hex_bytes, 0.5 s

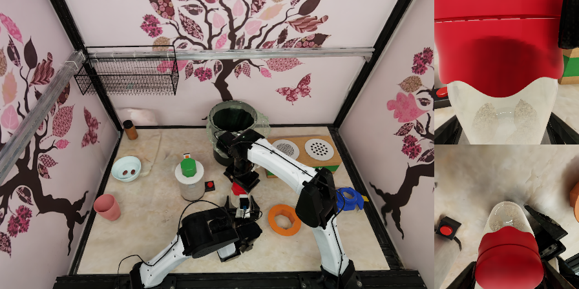R 81 761 442, 1 100 -2, 73 -2 -68, 67. L 83 854 436, -1 6 100, 100 3 1, 91. Camera 905, -1 76 65, 100 1 0

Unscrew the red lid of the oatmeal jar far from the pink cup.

800800800800800800B7C80B7FF8038058017F4000
